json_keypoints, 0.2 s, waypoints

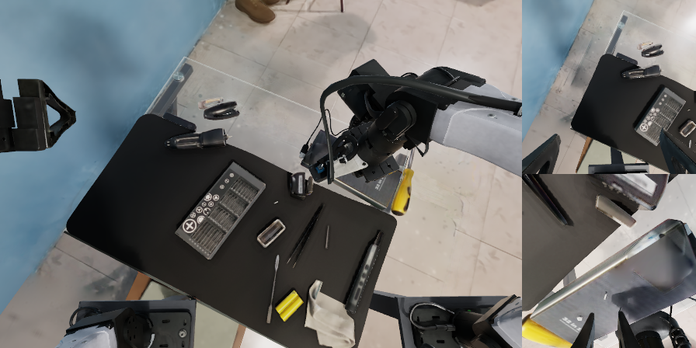R 309 -118 65, 2 1 -100, 93 38 2, 20. L 279 348 317, 48 -2 -87, -2 -100 1, 92. Camera 118 85 587, 32 -2 -95, -1 -100 2
{"right": {"points": [306.8, -119.2, 185.0, 291.0, -125.2, 64.6, 327.6, -110.2, 65.6]}, "left": {"points": [221.2, 350.1, 421.6, 278.4, 292.3, 317.1, 280.2, 404.0, 316.1]}}

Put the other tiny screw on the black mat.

{"right": {"points": [308.6, -119.0, 168.4, 290.7, -127.0, 48.3, 327.9, -111.9, 48.5]}, "left": {"points": [221.2, 350.1, 421.7, 278.5, 292.2, 317.2, 280.3, 404.0, 316.2]}}
